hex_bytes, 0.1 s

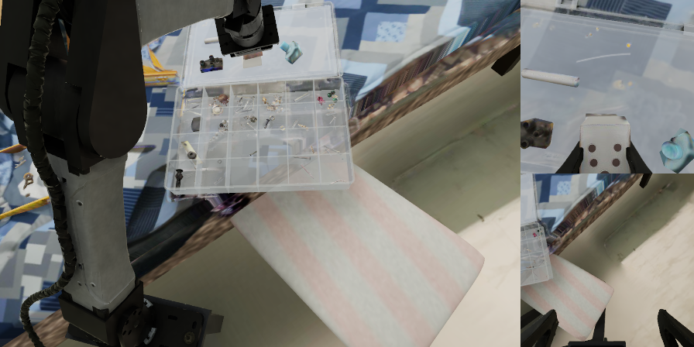R 307 234 165, 9 88 46, 98 1 -21, 93. L -70 496 490, -4 88 47, 99 -3 15, 34. Camera 559, -9 91 40, 99 10 0

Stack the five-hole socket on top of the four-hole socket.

8008008008008008000008008008008008008006B2
